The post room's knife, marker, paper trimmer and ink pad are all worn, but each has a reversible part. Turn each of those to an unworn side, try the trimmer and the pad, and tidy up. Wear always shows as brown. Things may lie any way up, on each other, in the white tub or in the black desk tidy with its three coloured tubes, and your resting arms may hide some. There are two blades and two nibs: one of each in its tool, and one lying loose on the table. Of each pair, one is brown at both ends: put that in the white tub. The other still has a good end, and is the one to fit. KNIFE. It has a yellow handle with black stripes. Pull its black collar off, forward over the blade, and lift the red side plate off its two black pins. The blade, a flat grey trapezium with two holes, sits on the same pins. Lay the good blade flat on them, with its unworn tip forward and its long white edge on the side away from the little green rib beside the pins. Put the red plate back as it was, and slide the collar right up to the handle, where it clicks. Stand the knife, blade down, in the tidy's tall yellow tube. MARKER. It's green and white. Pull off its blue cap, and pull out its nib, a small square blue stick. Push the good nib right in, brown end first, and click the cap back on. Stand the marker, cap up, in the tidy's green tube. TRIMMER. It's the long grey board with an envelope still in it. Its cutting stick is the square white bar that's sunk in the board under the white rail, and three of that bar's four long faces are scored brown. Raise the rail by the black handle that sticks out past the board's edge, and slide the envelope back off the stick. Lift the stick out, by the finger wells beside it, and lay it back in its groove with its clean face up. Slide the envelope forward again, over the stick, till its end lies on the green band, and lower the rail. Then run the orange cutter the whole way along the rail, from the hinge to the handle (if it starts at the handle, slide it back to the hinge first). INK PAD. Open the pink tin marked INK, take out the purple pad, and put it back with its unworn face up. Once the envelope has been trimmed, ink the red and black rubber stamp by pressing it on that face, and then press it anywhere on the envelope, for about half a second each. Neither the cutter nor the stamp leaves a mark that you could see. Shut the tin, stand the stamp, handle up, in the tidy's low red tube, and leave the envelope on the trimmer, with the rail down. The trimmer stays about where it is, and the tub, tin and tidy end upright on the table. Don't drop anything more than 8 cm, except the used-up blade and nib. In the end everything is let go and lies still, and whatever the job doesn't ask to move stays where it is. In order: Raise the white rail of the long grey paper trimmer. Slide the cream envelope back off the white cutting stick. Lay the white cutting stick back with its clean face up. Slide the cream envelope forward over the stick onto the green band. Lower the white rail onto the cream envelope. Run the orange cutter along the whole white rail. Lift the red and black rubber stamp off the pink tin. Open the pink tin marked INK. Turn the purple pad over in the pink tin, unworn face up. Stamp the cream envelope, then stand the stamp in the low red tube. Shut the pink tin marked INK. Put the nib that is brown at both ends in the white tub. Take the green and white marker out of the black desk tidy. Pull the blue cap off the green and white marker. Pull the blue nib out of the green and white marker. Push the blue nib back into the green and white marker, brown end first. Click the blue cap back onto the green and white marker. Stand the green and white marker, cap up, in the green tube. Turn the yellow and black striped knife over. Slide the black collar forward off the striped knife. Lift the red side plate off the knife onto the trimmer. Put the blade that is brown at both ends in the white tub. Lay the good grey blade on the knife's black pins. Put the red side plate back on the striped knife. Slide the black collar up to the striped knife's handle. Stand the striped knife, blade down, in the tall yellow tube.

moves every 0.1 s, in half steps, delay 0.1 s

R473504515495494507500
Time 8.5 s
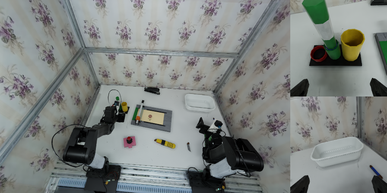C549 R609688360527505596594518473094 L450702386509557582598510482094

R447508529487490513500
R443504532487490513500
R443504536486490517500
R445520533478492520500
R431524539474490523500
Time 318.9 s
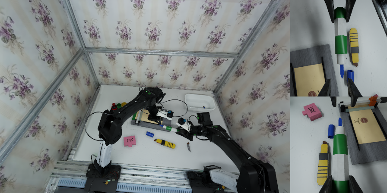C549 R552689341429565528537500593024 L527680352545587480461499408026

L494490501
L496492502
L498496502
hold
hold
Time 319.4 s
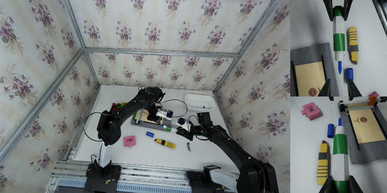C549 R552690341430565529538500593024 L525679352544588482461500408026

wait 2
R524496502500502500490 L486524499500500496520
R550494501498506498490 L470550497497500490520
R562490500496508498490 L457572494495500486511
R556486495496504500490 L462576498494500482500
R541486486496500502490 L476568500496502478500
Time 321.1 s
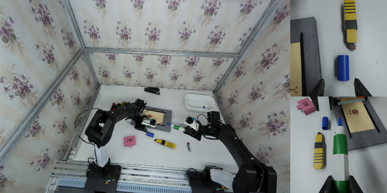C549 R564687341433567531542500591024 L507705351556580479464501407046

R500504500 L497520486493502491500
L495524484493502493500
L498518484493502493500
L501514486493502493500
L505508487493502493500
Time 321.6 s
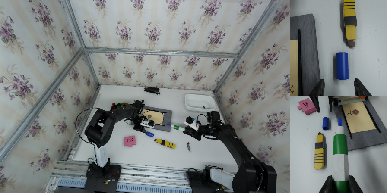C549 R564688341432567531542501591024 L506707351558579479464502407046

L505508487491502495500
L505508485491502495500
L503508486492502497500
L503510486492502497500
L501510490494500499500
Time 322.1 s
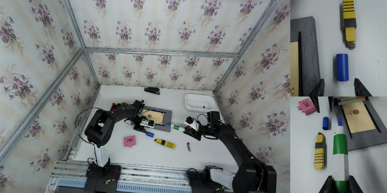C549 R564688341432567531542501591024 L506707350560577478463502407046

L499510492
L500508496
L500506500
L500506500
hold
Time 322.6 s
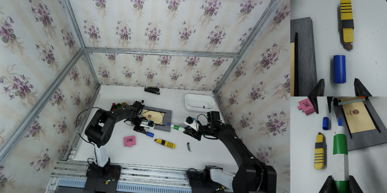C549 R564688341432567531542501591024 L506708349560576477463501407046

hold
hold
hold
L510520497
L521540492
L523552492
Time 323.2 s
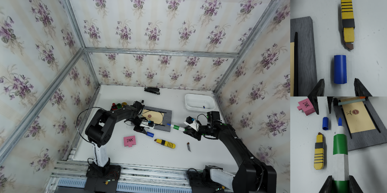C549 R564688341432567531542501591024 L507710349560576477463501407046

L524552494
L518538504
L513528509
L509514509
L507506505
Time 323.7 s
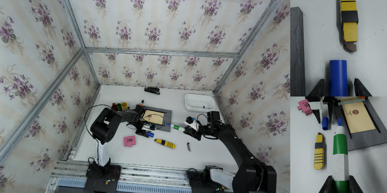C549 R564688341432567531542501591024 L509718348560576476463499407046

L504502504
hold
hold
hold
L500502500500500502495
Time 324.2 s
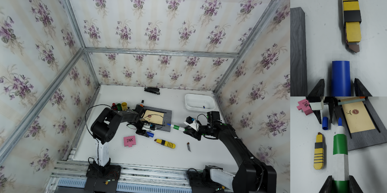C549 R564688341432567531542501591024 L510719348561576477464500407046

L498502500500500502495
L498502502500500502490
L498502502500500502490
L498502502500500502490
L498500502500500502490
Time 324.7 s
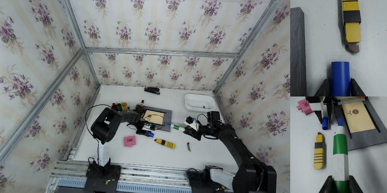C549 R564688341432567531542501591024 L510719348561576476463500407032

L500500502500500502490
L500498502502500500490
L500498502502500500490
L500498502502500500495
L500498502502500500495
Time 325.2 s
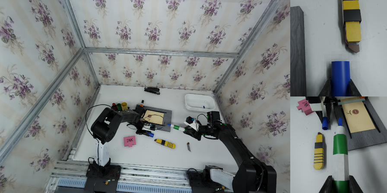C549 R564688341432567531542501591024 L510719348560576476463500407025

L500492502502500500495
L500484502502500500505
L500476502
L500470502
L502454502
L504440504
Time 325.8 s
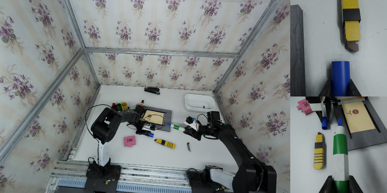C549 R564688341432567531542501591024 L509719348559577476464499407025

L507444505504500496500
L506456503504502496500
L504472500
L502478498
L504478502
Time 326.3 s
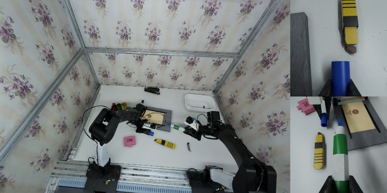C549 R564688341432567531542501591024 L509714348559577476464499407025

L506478503504500496500
L506480503505500493500
L504482504504500496500
L504490502
hold
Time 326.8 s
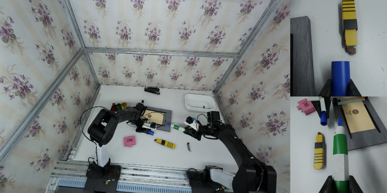C549 R564688341432567531542501591024 L510712349560577477464501407025

hold
hold
R476504500502498502490 L507476507498498498500
R450508501502494502490 L513450515498494498500
R438508502502492502490 L518430522498492498500
R444502507506494501490 L518426520496490500500
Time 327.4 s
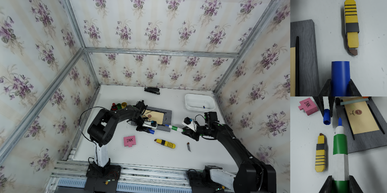C549 R560689340431567528540502592024 L511708351560577478464501407025

R459498514506500501490 L511434513494490503500
R467500513 L507450505492492505500
R479498512504502502490 L500474498492494505500
R491496511 L498480498492494505500
R497496508 L498482500494494505500
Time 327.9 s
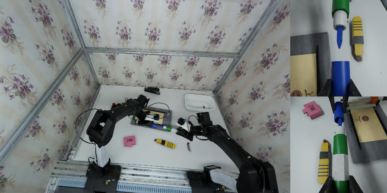C549 R552690340430566527537501593024 L514696354562576480468501405026

R499498506 L500476504496494502500
R498498504 L503476506
R498500504 L500480504
L501480506
L503482506498496502500
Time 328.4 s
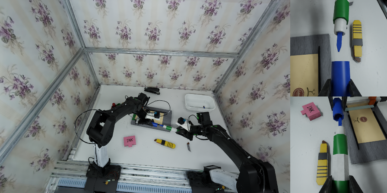C549 R552690341430565529538500593024 L515692355561576480470500405026

L503484506
L500492502
hold
hold
hold
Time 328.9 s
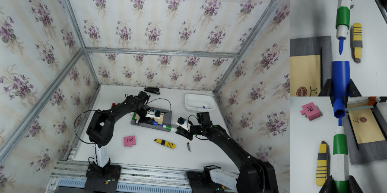C549 R552690341430565529538500593024 L515690355562576480471499404026

hold
hold
hold
hold
hold
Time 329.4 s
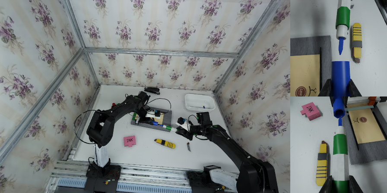C549 R552690341430565529538500593024 L515690355562576480471498404026

hold
hold
L508502499
L516502496500504500500
L524502494500506500500
L526506494500508500500
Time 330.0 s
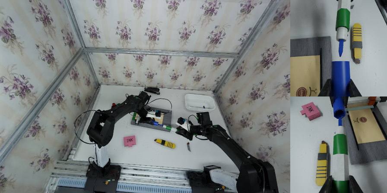C549 R552690341430565529538500593024 L516689355561577481470499404026

L522514494498506500500
L520520494496506502500
L518518494496506500500
L518514496
L518514494498506500500
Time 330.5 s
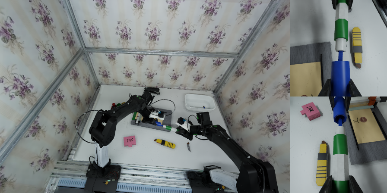C549 R552690341430565529538500593024 L521689354561577479466501406026

L520514494498506500500
L516514496
L510514499
L504514502
L502514502
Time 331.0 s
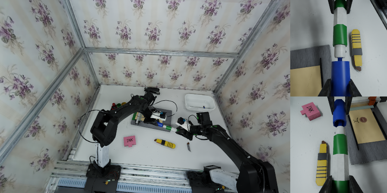C549 R552690341430565529538500593024 L523689353560577478464501407026

L502516502
L502514502
L502512500
L502506500
hold
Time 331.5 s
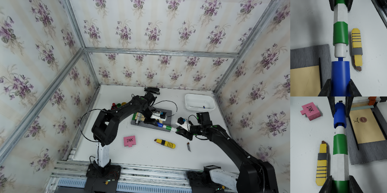C549 R552690341430565529538500593024 L523690353559577477464500407026

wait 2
L506500497
L510500497
L514500497500504498500
L516500495
L516498495
L513496493500504498500
